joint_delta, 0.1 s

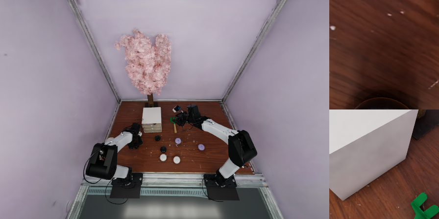R joints 28 97 67 -8 -23 -17, 386 -21 175, 45 69 -57, 83 -55 0, 47. L joints -9 82 39 -40 -7 -39, 231 290 23, 14 10 -99, 51 -86 -2, 48. Camera -116 50 876, 64 2 -77, 1 -100 -1

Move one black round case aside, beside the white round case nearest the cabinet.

R500500500500500500499 L500499498509502504490
